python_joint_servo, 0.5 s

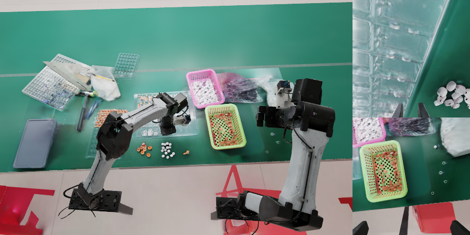R joints -13 77 98 -85 -6 -11, 275 -355 321, 46 0 -89, -1 -100 -1, 95. L joints -41 133 108 -70 -1 28, 322 33 41, -5 7 -100, -94 -35 3, 19. Camera -85 -42 976, 46 3 -89, 6 -100 0
right.servo_j([-0.220, 1.351, 1.717, -1.477, -0.096, -0.185])
right.gripper.move(0.095)
left.servo_j([-0.713, 2.313, 1.877, -1.225, -0.015, 0.492])
left.gripper.move(0.019)

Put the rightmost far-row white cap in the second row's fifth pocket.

left.servo_j([-0.799, 2.263, 1.862, -1.257, -0.013, 0.254])
